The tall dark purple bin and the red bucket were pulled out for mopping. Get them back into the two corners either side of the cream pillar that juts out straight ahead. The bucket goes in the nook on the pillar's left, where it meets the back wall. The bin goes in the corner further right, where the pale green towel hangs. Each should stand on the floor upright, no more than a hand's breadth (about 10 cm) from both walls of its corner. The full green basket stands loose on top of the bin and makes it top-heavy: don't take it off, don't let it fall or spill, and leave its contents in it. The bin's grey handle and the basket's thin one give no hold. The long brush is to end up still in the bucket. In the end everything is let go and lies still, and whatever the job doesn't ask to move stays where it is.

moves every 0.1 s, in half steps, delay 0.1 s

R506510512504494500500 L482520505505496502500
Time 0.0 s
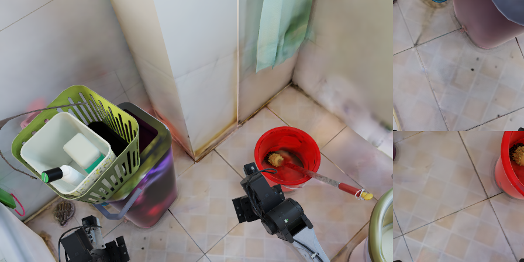C561 R520747328485588546596502528092 L413753296487590541595500530092

R513520525508490498500 L464538509512492505500
R524534548517480498487 L434562533522490509491
R528532564527470500487 L412562560534492514491
R527532576537460502485 L398554596546500519490
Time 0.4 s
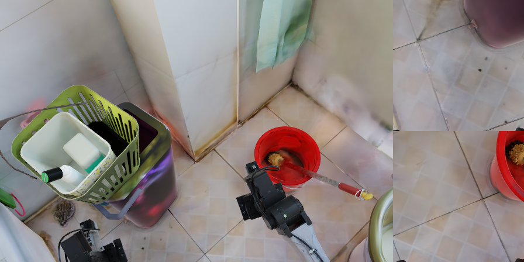C561 R524755332487588545595499530083 L407764296485591539593500536086

R520530584542452503491 L394542623553506520495
R517528588547448503487 L394532645556514521492
R516526588550448502491 L395530656556520519494
R513520588555448502488 L402526661559526519492
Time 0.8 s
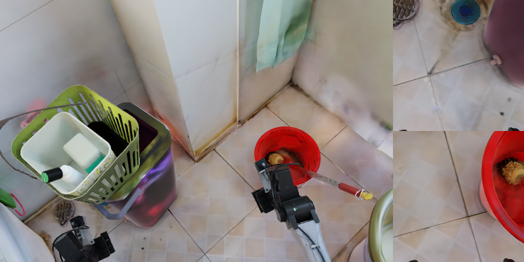C561 R533767342480584551590495543065 L392778309479582553593499538076

R513516583556448501492 L407520661562530520495
R511504575555452499490 L419518664564534519492
R507500568551456499494 L427516667568538519494
R498494555542462499495 L446512659572544518492
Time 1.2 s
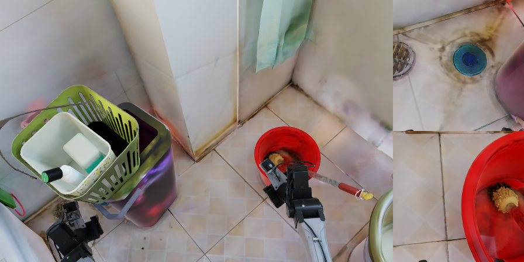C561 R538776351470574560581487557052 L378791331483569571596495528066

R496496545534470501500 L457500654574550518494
R490490530525478501500 L475476636577552519492
R489486519519484502500 L492458621579556518495
R490484512514488502500 L511448588573554517494
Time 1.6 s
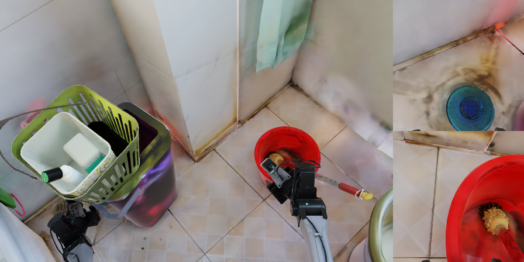C561 R539777356464567565575479563049 L372804351497548587599491509056

R493490508510490502500 L522448565564550512500
R495492507507492501500 L523448540550542511500
R494494505505494502500 L520448526540534509500
R496496504505496502500 L512452514529524508500
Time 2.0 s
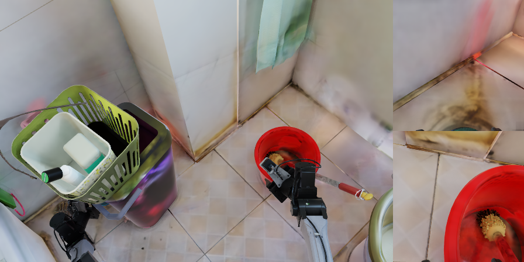C561 R538776357462565566573477564049 L374804360513526596599494488052

R497498504 L506462508521516505500
L503472505513512504500
L501480506510510502500
L500484504507508501500
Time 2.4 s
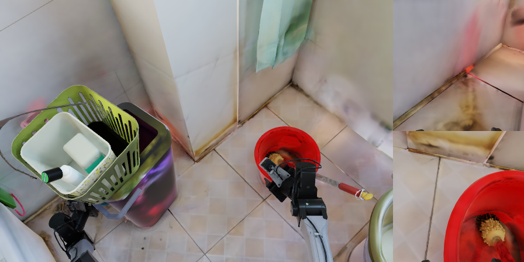C561 R538775358461563567572476565049 L375800361518519597598497482052

L500488504507506501500
L499492503505504502500
hold
hold
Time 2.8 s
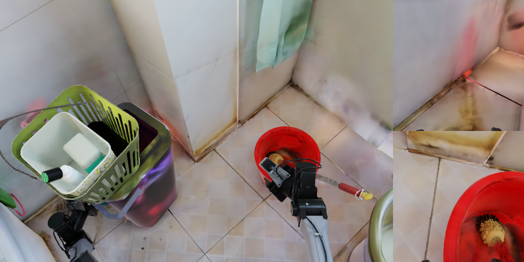C561 R538775358460563567572476565049 L375798362520516597598498480052

hold
hold
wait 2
R496518509 L509504518501510497500
R489536519 L520508535502520495500
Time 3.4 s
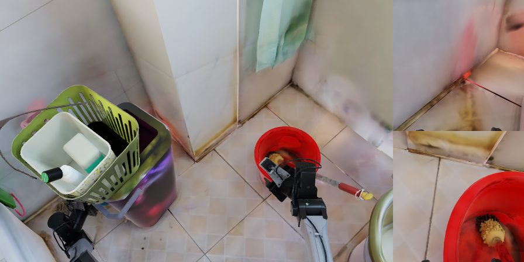C561 R538775358460563567572476565049 L375798362521515596598499479052

R483556529 L534514563504538491500
R479562538 L548522581504550485500
R479546538 L570530590500560482500
R482528536506504499500 L588536585496564479500
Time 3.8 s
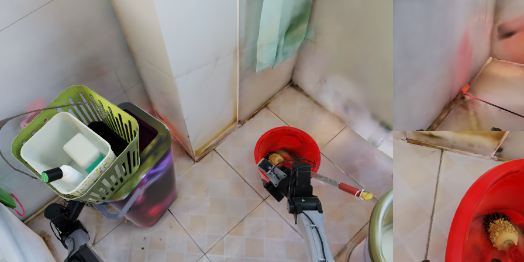C561 R536786361460565564571478567049 L375797373536508593593502464052

R491504527506504499500 L606538567492564479500
R495502516 L614536552487562479500
R497504508 L612534531483552480500
R498504505 L604530519481544480500
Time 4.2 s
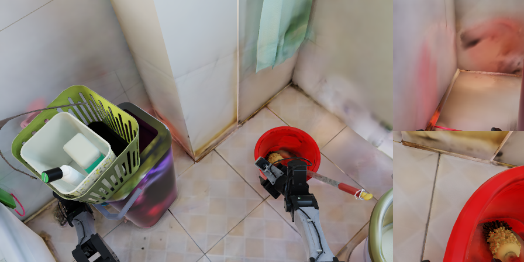C561 R535787364459563566571476566049 L388800385563502577577502437052

R497506504 L579526501480530483500
R497506504 L555522493482518487500
R497506504 L539518485486508489500
R498506501 L537518479487506491500
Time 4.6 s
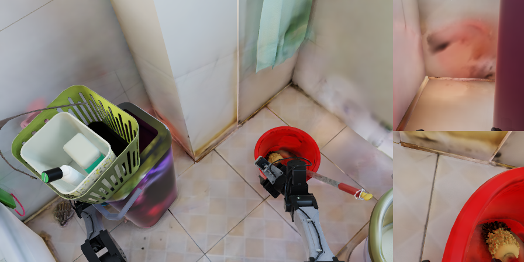C561 R535787365460563567571475566049 L400802387575502566566496425052

R498506501497502499460 L543496474493506495500
R499506498497502499460 L551462472503506501500
R498508496496502500471 L570448462504512503500
R495512489494500505480 L587450456504518503500
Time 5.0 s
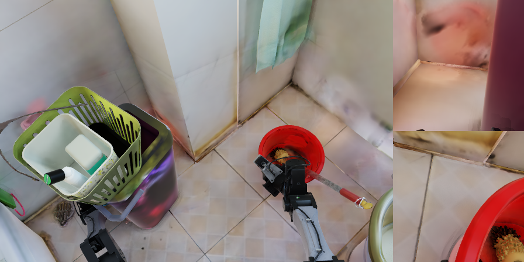C561 R535787366463562569572472564020 L402809382573503568568489427051

R495512489494500505480 L602454453504522503500
R495512489494500505480 L610458451505524502500
R492494493493502504490 L616462450503522501500
R489474496495506503490 L618466449503520501500
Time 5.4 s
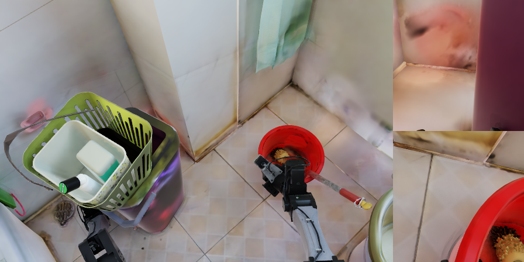C561 R535787366463562569572472564020 L409807375574503567567490426051

R475452513496520502490 L617468448500520500500
R462432526500534500490 L614470447502518499500
R464416527504548498490 L612472446502518499500
R479400529511556499490 L606472444500516500500
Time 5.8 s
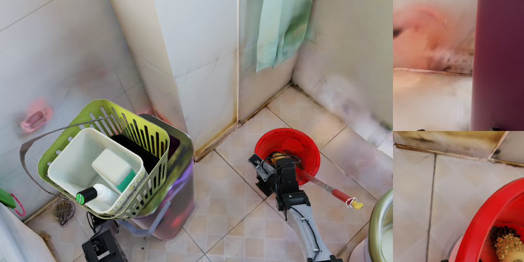C561 R529786366468567567576477560020 L420806368576503565565491425050

R508384503516560496490 L604474445500514500500
R529372478520562495490 L603474443500514500500
R547364447521554494490 L597476449503516501500
R559356425524546495490 L591478454500514500500
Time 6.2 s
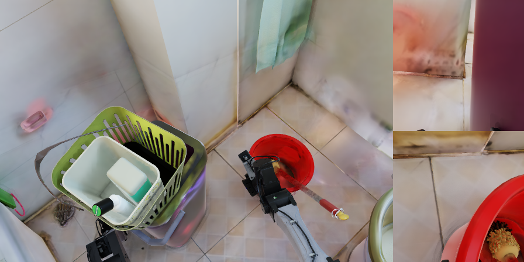C561 R524781363483571568587479544019 L429805361576503565565491424050

R567352419529536495490 L577480461500514500500
R569348420534528492490 L570480465499514498500
R567354419534520492490 L560482472499514498500
R566362417533516490490 L553482476497514499500
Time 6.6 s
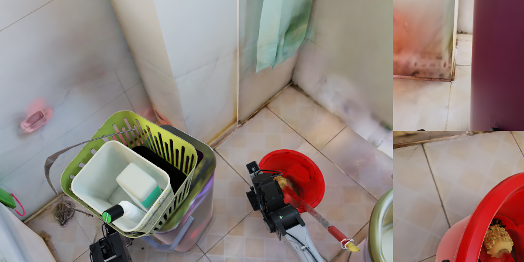C561 R529772347492573568593481532019 L434804358576502565565492424050

R560372425530512489490 L549484477495514498500
R558378433530510489490 L550484479495514498500
R550386452531508491490 L548486480495514498500
R545396468531506491490 L548486480495514498500
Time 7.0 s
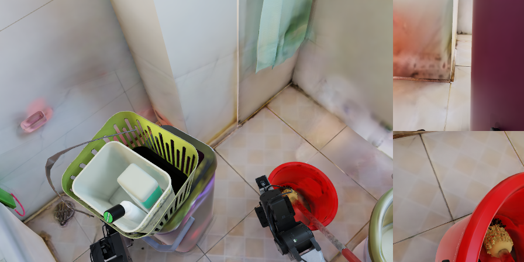C561 R534765333494573568594480529019 L435804357576502565565493424050

R537406488533506490490 L543488483495514498500
R530410503533506490490 L529492487496510497500
R526410512536504491490 L512496492496506497500
R525408514537504493490 L497502495
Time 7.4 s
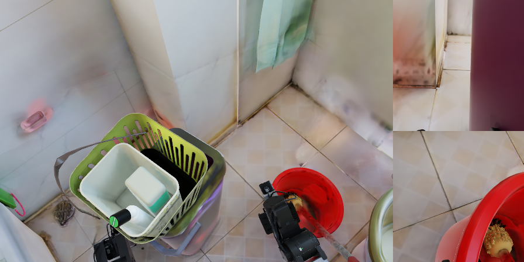C561 R536764328496575566594480529019 L441802356580502560560492421050

R524406517537504493490 L494502496
R524406517537504493490 L494502496
R523416515534504492490 L494502496
R520440512527504491490 L494502496
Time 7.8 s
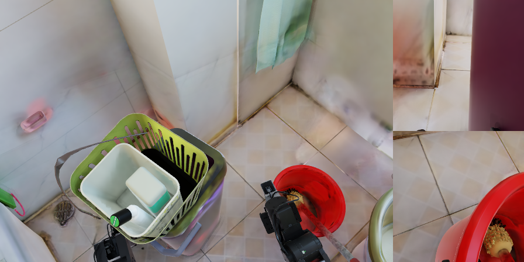C561 R537758328496570571594479527019 L442802356580502560560491421050

R513468513516504492490 L494502496
R505486513508502494490 L496502497
R498492510
R496496509
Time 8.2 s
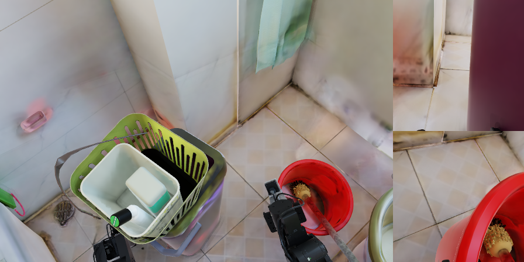C561 R540753329500564577593473523019 L441802355580502560560490420050

R495498507
R496502504
R496502502
hold
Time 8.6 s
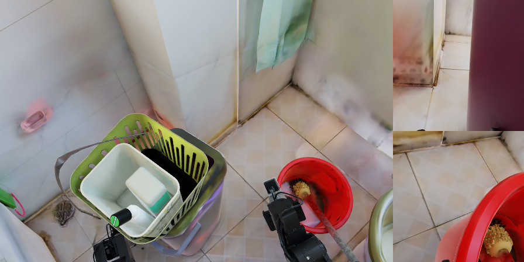C561 R539752330500563578593472523019 L441802355580502560560489420050

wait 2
L473500500502494504500
L448500499502490504500
L407498489498480505500
L372496482496470506500
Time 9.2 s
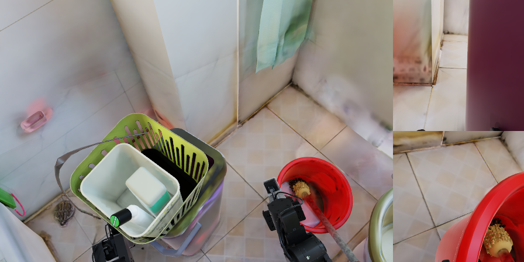C561 R539752330500563578593472523019 L439803353581503559559491419050

L357492456495462507509
L366492434496460509509
L424498402491466509520
L472502387491472509516
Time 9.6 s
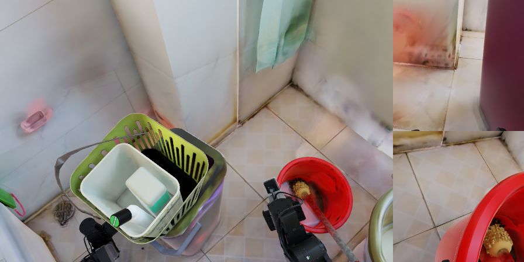C561 R539752330500563578593472523019 L420801343571505570570492429062

L525508385490478512521
L553512392491484513514
L569520402488486515512
L571526410485486519505
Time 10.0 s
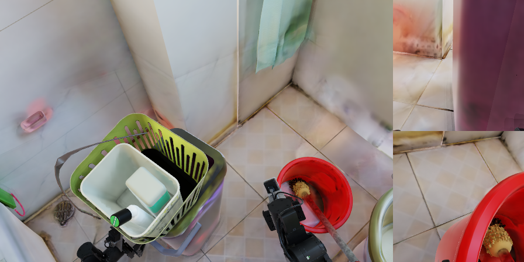C561 R539752330500563578593472523019 L427799321567509574574492434088

L563532425482484522500
L558538437480482526500
L536540460479482524500
L517540476478480522500
